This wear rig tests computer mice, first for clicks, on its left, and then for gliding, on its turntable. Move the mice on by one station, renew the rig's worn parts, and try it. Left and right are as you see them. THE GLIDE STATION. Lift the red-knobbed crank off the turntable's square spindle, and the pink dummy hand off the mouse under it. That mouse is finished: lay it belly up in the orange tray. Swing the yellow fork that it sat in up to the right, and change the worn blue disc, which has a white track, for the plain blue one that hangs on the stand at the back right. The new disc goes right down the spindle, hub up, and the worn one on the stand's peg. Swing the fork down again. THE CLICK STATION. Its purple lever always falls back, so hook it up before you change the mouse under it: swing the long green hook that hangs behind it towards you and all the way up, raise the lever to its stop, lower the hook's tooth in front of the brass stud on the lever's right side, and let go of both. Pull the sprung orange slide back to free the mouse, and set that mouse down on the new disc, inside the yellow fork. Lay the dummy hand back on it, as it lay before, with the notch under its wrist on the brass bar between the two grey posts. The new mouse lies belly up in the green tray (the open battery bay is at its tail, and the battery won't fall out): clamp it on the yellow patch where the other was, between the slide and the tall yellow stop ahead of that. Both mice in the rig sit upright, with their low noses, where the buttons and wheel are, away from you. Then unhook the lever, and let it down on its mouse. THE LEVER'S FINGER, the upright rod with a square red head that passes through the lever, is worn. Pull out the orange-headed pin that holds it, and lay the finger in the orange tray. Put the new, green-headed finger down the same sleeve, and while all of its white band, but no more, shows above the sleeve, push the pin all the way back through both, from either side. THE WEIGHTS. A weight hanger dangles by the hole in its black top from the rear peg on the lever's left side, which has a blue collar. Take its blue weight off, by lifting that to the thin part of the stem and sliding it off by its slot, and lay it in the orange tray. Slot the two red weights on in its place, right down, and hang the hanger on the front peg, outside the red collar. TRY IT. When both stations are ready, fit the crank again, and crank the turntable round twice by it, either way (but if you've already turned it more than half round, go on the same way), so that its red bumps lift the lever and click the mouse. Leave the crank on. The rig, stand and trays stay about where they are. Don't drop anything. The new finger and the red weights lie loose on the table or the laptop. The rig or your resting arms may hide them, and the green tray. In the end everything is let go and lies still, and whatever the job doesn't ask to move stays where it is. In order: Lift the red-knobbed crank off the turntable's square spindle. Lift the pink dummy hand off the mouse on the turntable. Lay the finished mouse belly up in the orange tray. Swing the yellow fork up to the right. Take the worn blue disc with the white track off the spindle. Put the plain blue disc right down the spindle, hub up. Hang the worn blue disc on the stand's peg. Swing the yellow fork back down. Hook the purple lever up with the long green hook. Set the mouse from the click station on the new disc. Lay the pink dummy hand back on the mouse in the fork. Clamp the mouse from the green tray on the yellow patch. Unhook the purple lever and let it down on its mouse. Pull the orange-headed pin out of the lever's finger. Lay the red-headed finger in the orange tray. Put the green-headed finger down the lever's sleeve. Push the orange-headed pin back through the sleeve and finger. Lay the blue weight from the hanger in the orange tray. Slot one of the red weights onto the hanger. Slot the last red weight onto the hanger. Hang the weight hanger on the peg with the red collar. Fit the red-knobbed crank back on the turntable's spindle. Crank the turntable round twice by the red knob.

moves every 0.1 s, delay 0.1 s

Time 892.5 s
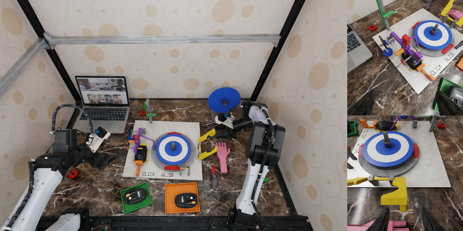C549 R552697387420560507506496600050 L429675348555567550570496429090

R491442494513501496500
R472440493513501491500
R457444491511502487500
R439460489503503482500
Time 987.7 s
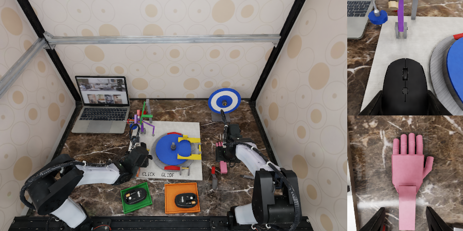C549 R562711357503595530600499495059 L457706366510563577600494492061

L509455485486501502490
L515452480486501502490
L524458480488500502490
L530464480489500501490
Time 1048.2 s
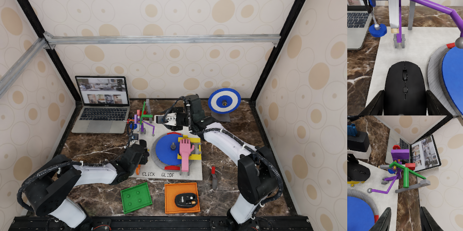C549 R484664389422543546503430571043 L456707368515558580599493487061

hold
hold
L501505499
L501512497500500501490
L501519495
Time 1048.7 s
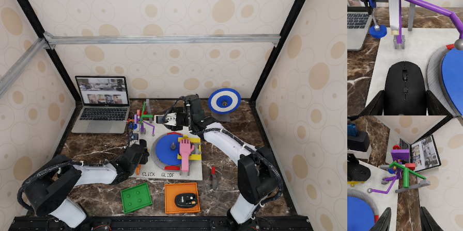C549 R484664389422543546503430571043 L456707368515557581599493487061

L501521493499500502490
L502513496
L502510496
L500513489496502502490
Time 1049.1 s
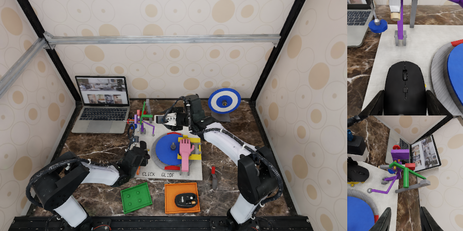C549 R484664389422543546503430571043 L456710368513556582599494488060

L498516482493502503490
L497519476491503504490
L496522472489504505490
L495524469488504506490
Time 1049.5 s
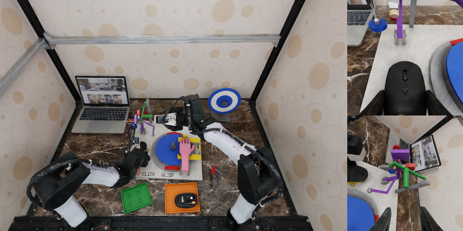C549 R484664389422543546503430571043 L456711366513555582599495488060

L494526467487504506490
L493528464485504507490
L492531462484505508490
L492531466484505508490
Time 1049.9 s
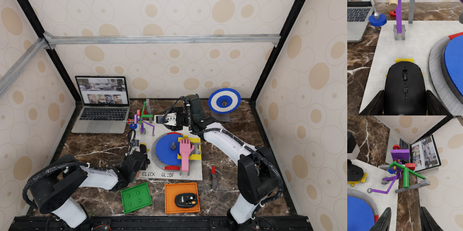C549 R484664389422543546503430571043 L456711363513556582599495487060

L493530470485504508490
L492532471480504508490
L491534470474504508490
L490537468469504509490
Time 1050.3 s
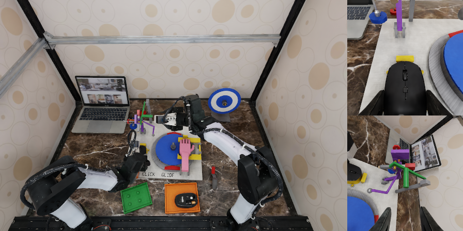C549 R484664389422543546503430571043 L456711362513558581599495488060

L489539466465504509490
L487540464463504509490
L486541461462504509490
L486540460467504508490
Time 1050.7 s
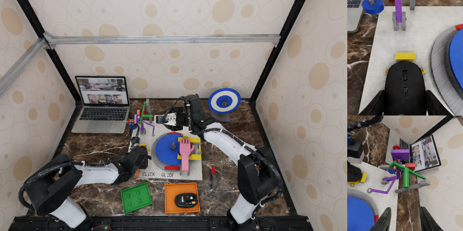C549 R484664389422543546503430571043 L456712362512570571599494489060

L486539459472504509490
L486538459476504508490
L486537459477504509490
L487535464478503508490
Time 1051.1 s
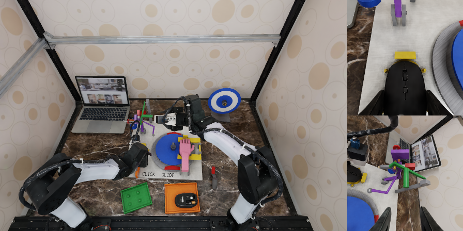C549 R484664389422543546503430571043 L456713363512574566599493489060

L488532470480503507490
L489532470480503507490
L490530474482503506490
L492528476483503506490
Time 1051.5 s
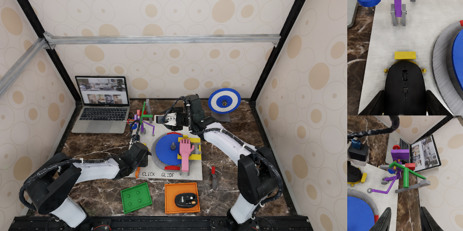C549 R484664389422543546503430571043 L456713363512574566599493489060

L492527478484503506490
L492527477484503506490
L492526478485503505490
L493525480486503505490
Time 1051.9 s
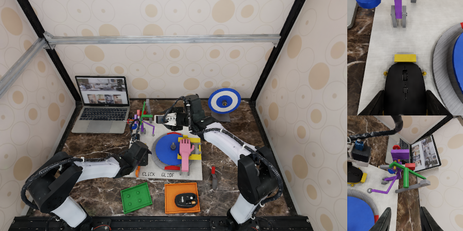C549 R484664389422543546503430571043 L456713364512574566599493490060

L494523482487502505490
L494522484488502504490
L494522483487502504490
L494523482487503505490
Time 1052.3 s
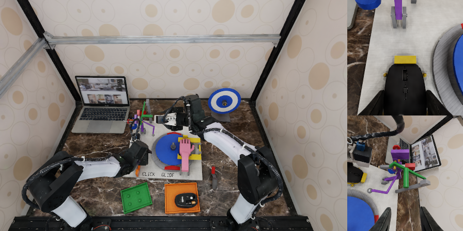C549 R484664389422543546503430571043 L456713365512574566599493490060

L493523481487503505490
L493523482487502505490
L493523481487502505490
L493523481487503505490
L493523481487503505490
L494524481487503505490
L494523481487503505490
L493523481487503505490
R489507507 L495518486490502503490
R477513514 L497512491493501502490
R471517520 L498506495497501501490
R468518519 L500501499500500500490
R473512516 L500501499500500500521
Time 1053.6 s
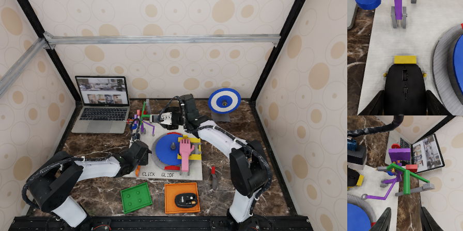C549 R478670393422544544502431572043 L456713365512574566599493490060

R477507516503503501500 L500501499499500500520
R479505515503503501500 L499491490499500500519
R479506515503502501500 L498482479
R486504511 L495471473498499499466
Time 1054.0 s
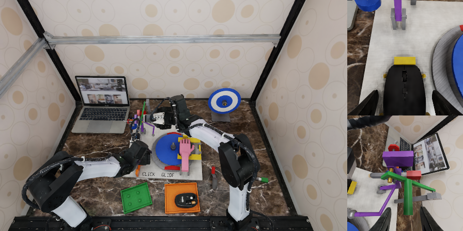C549 R471674397422544545502430572043 L456712365512574566599492490080

R493501507 L494464471497497497466
R498499503 L487457482491490492481
R498497502 L483451492486484487500
R498497502 L482436502483479480500
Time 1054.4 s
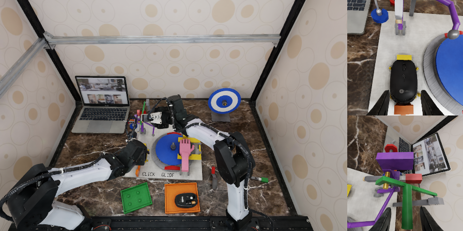C549 R468675399422543545503430571043 L455699360514573567599487493046

R498498502 L480428503480477474500
R498498501 L479431499477476471500
R499499501 L480437494474476469500
L483454491472476468500
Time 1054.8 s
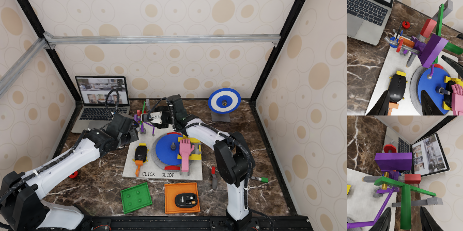C549 R468675399422543546503430571043 L450671369517573566590461519046

R499499501 L486470491469476467500
L488490491468476466500
L490497492469476465500
L492504494471476464500
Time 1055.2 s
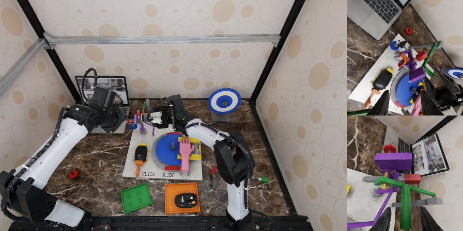C549 R468675399422543546503430571042 L443657375524577558565442550046

L495506497473475463500
L498508499476476463500
L500507501478477464500
L507509503482482470500
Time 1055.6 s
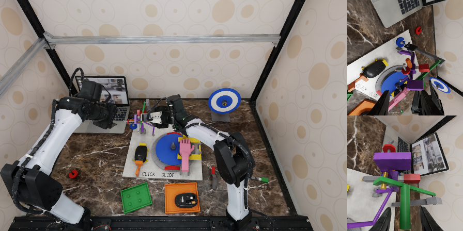C549 R468675399422543546503429571042 L437658379533579551529440575046

L513513505485487475500
L522520508490493482500
L525528509492496487500
L525530509494498491500
